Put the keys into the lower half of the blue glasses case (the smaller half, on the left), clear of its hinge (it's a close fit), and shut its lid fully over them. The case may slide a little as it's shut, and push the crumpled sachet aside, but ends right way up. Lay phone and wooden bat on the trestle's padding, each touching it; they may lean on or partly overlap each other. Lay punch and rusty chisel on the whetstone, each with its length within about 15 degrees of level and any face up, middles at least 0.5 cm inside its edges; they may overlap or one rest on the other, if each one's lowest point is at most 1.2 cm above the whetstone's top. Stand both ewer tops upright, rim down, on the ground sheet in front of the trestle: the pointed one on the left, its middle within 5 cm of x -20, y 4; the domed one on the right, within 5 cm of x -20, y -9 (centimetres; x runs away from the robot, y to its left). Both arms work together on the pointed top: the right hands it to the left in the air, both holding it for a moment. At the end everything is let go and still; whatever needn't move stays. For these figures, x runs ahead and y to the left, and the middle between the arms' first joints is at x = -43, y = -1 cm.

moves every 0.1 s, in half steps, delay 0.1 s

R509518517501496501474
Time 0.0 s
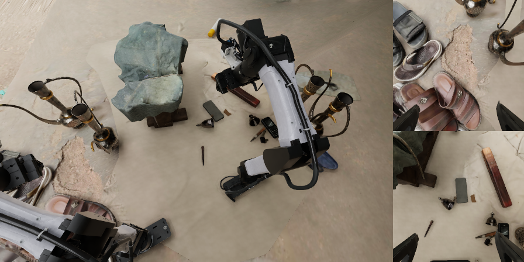C562 R527630370479587544589500545092 L377627290477588541589502545092

R518536533504494504474
R529566557507488507489
R535582568509480508500
R537592572509474511500
R536598576509470511500
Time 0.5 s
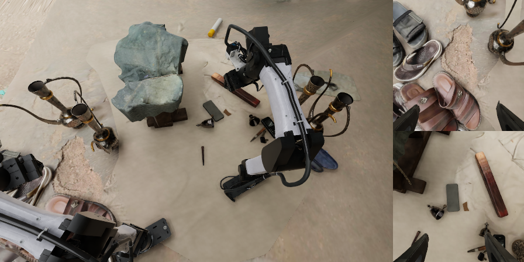C562 R534641382476584548588498547067 L377627290477588541589502545092

R532604578508468512500
R530602577509468514500
R530600577511468515500
R530598577511470515500
R530598577511470515500
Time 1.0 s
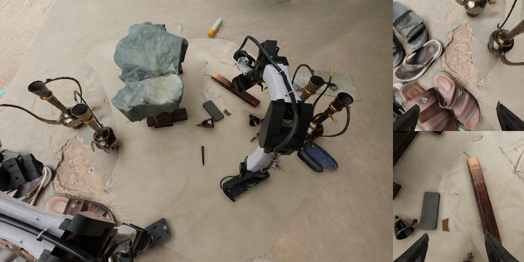C562 R545663401465580550581499558067 L377627290477588541589502545092

R530596577512470516500
R527584571513472515500
R526562573518476513500
R518530563519480512500
R514512553517484511500
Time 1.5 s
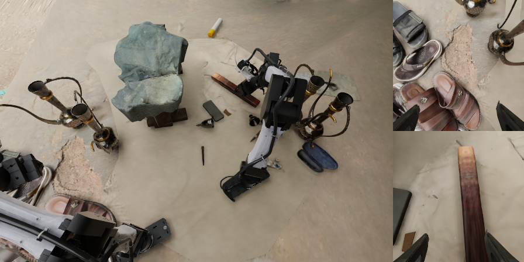C562 R552686415453576546572503569067 L377627290477588541589502545092

R506496535514488508500
R502486524513492507500
R501482517510496504500
R504480517509498505500
R504482517509498505500
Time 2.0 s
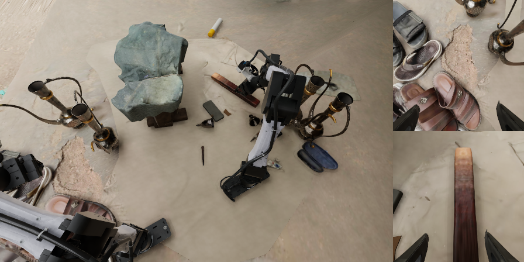C562 R553689419450573546569502573067 L377627290477588541589502545092

R504482517509498505500
R500488511504498504500
R500496506
hold
hold
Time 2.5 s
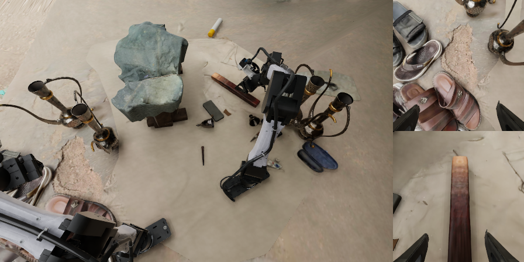C562 R553686421448570548568500574067 L377627290477588541589502545092

hold
hold
hold
R496520504
R492540512
R487562518
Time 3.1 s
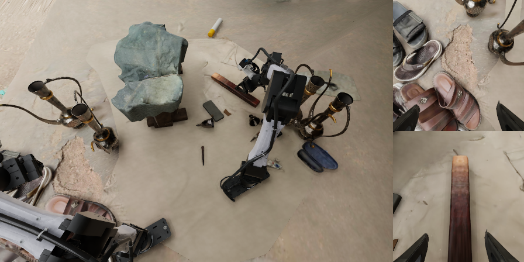C562 R553687422447570548568500574067 L377627290477588541589502545092

R479576516
R476574508
R472568498492502500500
R474556493492502500500
R478548491492502500500
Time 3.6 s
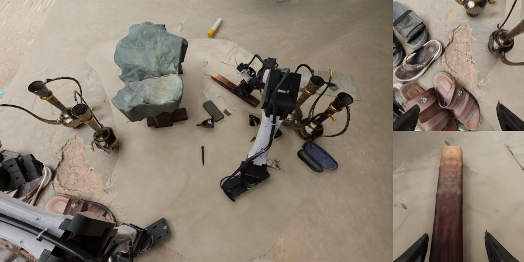C562 R552698427447569550568498574067 L377627290477588541589502545092

R483538489492502500500
R485530486492502500500
R487522488493502499500
R487520488493502499500
R487520488493502499500
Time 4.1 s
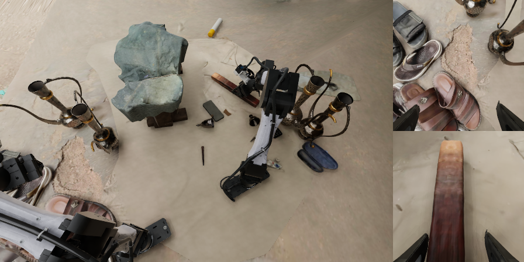C562 R552701427447569550568499573067 L377627290477588541589502545092

R487520488494502497500
R491518489
R495510493
hold
hold
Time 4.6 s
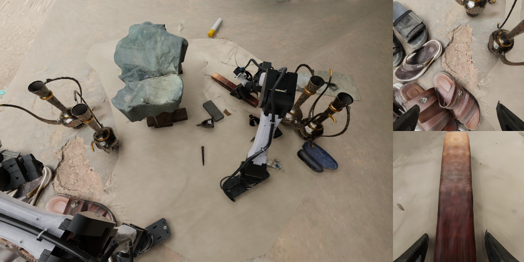C562 R550703426448570548568501573067 L377627290477588541589502545092

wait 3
R500496500
R500496500
R500496500
hold
hold
R500496500500498500460
R500496500500498500460
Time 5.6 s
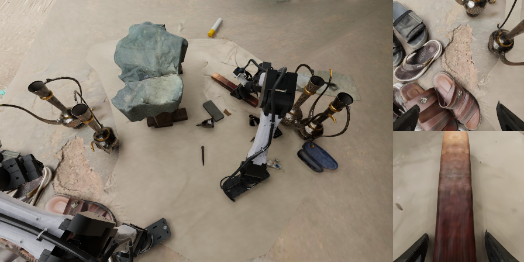C562 R550704426448571548569501573056 L377627290477588541589502545092

R500496500500500500460
R501496501500500500461
R501496501500500500461
R501496501501500501461
R501468501
R501442501
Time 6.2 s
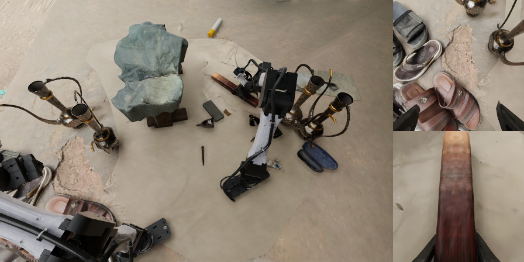C562 R550704426448571548569501573041 L377627290477588541589502545092

R493402490507498501490
R485368486517496499490
R469336472533492500490
R450326448538486503490
R435338429536484506490
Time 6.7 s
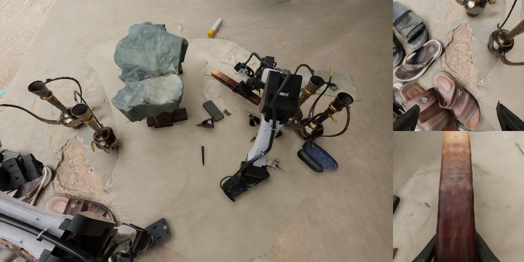C562 R548689419449571548568500573041 L377627290477588541589502545092

R430348422533482509490
R429356418530482511490
R427356417530482511490
R423358415529480513490
R419362414526480513490
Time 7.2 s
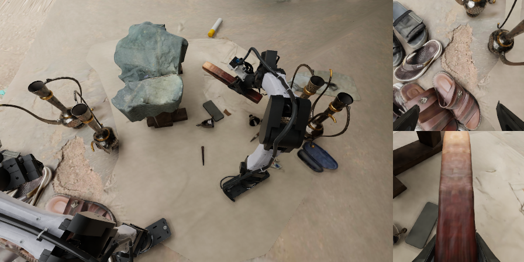C562 R536663402444562555561487578041 L377627290477588541589502545092

R413370412523478516490
R410378409520476516490
R397390411512474516490
R389398417508474515490
R374406436501474514490
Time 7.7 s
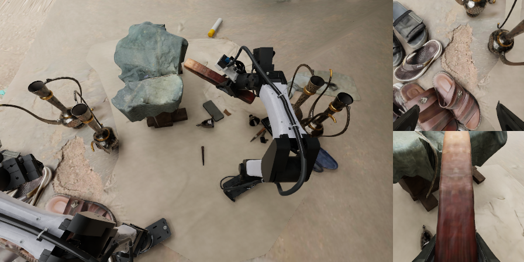C562 R518642384433555550549482585041 L377627290477588541589502545092

R368406452498476509490
R360422469490480502490
R357444488483486495490
R357468505478490488490
R358476513478494483490
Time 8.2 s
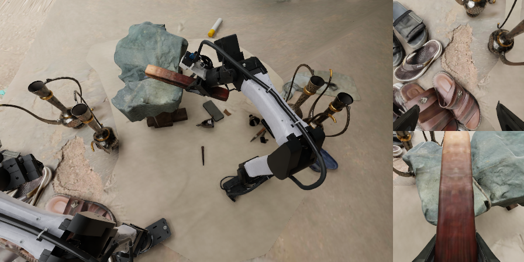C562 R487632371424559528527490596041 L377627290477588541589502545092

R372478518484496485490
R383478520488498489490
R416492521494502495490
R436502520
R462508514502506504490
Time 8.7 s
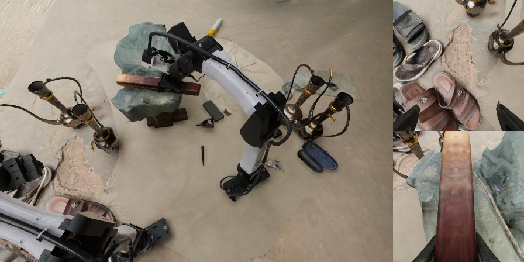C562 R463635371432573512519501598041 L377627290477588541589502545092

R472502515505504507490
R484502512502504504490
R489502509
R489498506
R489496506
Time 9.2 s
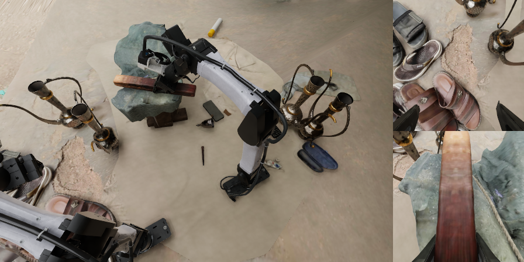C562 R460636373432572514520500598041 L377627290477588541589502545092

R489496506
R489496506
R490496505
R493496505
R496496502
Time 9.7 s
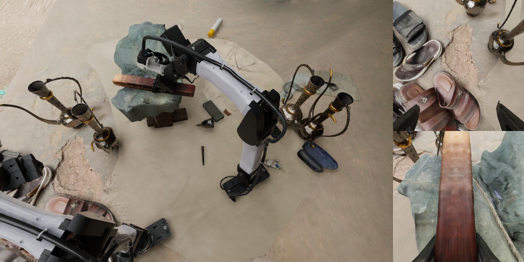C562 R459636373432572515521500598041 L377627290477588541589502545092

R497496503
R497496503
R499496501
R499496501
R499496501
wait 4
R500498500501500501527
R500498500501500501527
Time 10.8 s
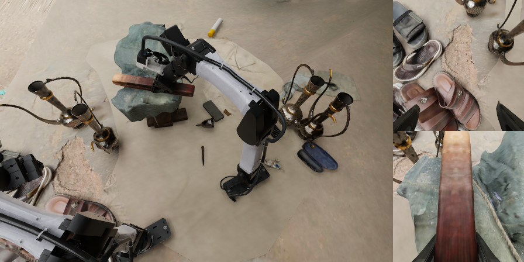C562 R459636374431571515521500598042 L377627290477588541589502545092

R501498499500500500522
R505504494
R504504496
R505508494
R514482494
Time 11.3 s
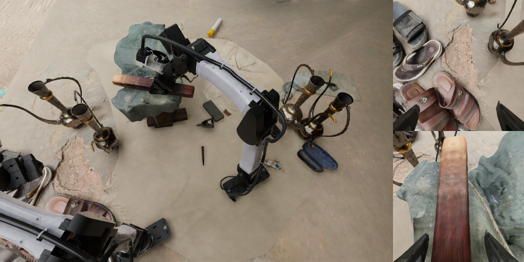C562 R458635374430570516521499598066 L377627290477588541589502545092

R524456492
R527418497502500504500
R526404502505498507500
R531408520505498510500
R533418533506498511500
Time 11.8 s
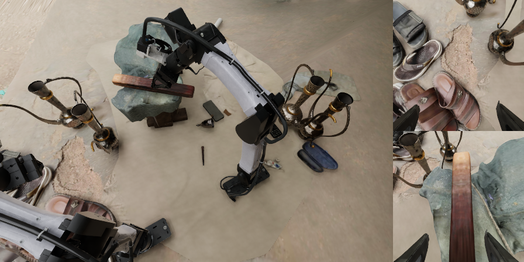C562 R464620370430570515521500598066 L377627290477588541589502545092

R558484556506498500500
R579542570507496487500
R597588578505496474500
R604606574504492469500
R605612564504488466500
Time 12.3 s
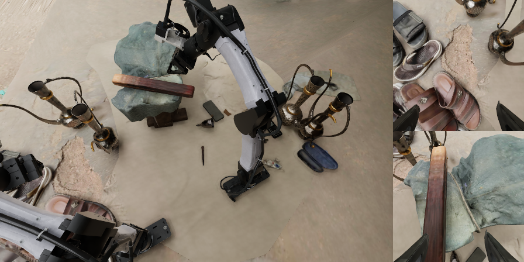C562 R479619382433572519524496597066 L377627290477588541589502545092

R607616558506488464500
R605626548504486460500
R608630542504486457500
R606632527505482456500
R605636513504482455500
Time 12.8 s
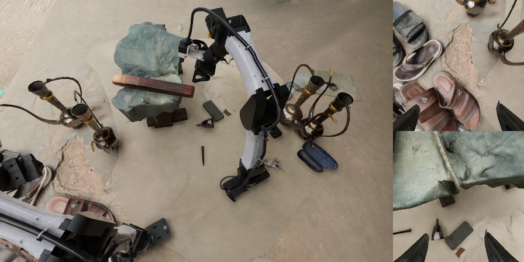C562 R499641392449585515517492598066 L377627290477588541589502545092

R595636482501478452500
R588628461499476450500
R571616435499474450500
R558612420498474452500
R543600412497476456500
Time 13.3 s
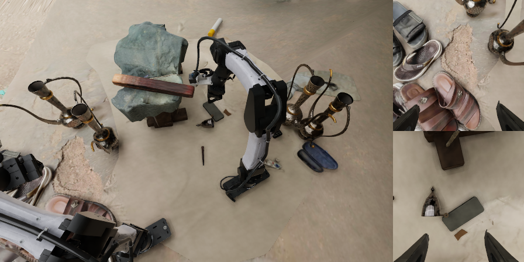C562 R514670386473596506502495600066 L377627290477588541589502545092

R530588414496478461500
R527564432496484469500
R523548448499488475500
R520526472502494483500
R516512485502496489500
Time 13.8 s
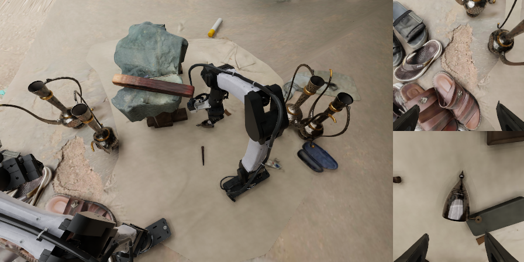C562 R517685371492600498489501599066 L377627290477588541589502545092

R515504495504500493500
R514502494503500494500
R513502495
R513502495
R510502495
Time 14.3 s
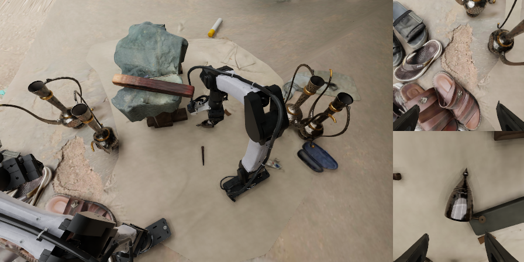C562 R518685371495600498488501599066 L377627290477588541589502545092

R507502495
R504502498
hold
hold
hold
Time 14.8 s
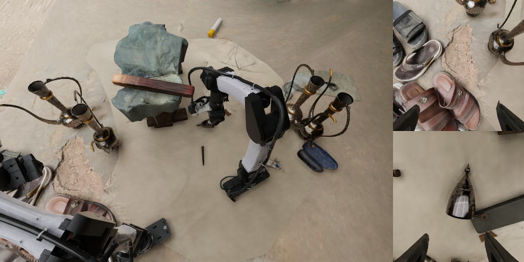C562 R519686370496600499488501599066 L377627290477588541589502545092

R493520502
R486538503
R482560502
R480578498494502497500
R484580494490502496500
R488570489488502495500
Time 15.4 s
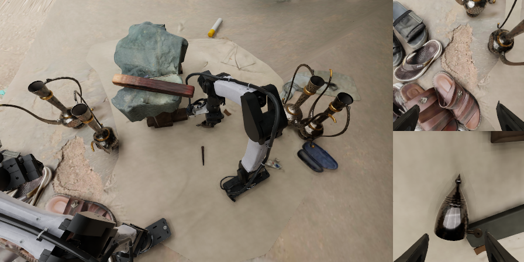C562 R515693372494600503488496599066 L377627290477588541589502545092

R491552492493502496500
R491546492493502496500
R498534490493502496500
R501528490491502495500
R502522491493502496500
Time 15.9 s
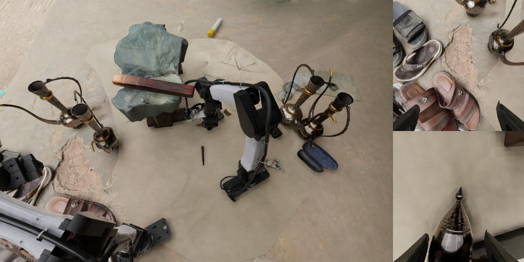C562 R513700372494600503488497599066 L377627290477588541589502545092

R501520493493502496500
R501520493493500496500
R501520493493500496500
R501516496494500497500
R500508497
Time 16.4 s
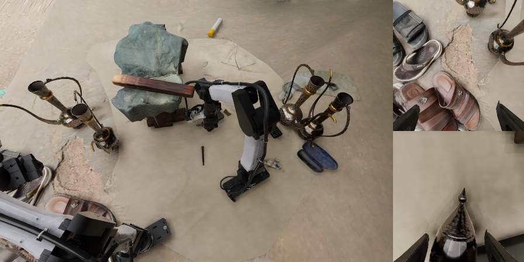C562 R513702371496600500488499599066 L377627290477588541589502545092

hold
hold
hold
R499500501500500500460
R499500501500500500460
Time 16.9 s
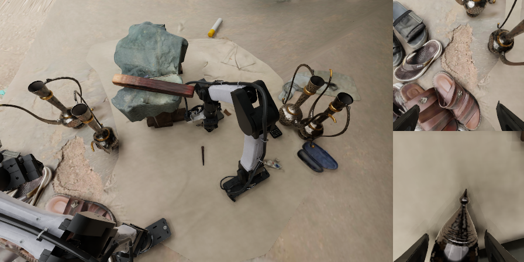C562 R513702371496600500489500599057 L377627290477588541589502545092

R499498501500500500460
R499498501500500500460
R499498501500500500460
R499474501
R499448501
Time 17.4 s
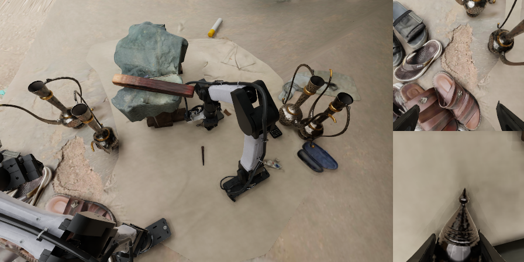C562 R514702371496600499489500599049 L377627290477588541589502545092

R488422489506504514490 L530504506506508497460
R475406480517508529490 L558510510511516494460
R458414445525514553490 L607512520521530492465
R448438409523520570490 L639504530532542494483
R440454391513518580490 L659502537539550493492
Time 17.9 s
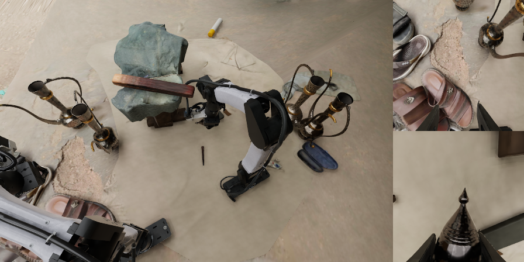C562 R511691366484598508493490599049 L388632290486588546592494539040

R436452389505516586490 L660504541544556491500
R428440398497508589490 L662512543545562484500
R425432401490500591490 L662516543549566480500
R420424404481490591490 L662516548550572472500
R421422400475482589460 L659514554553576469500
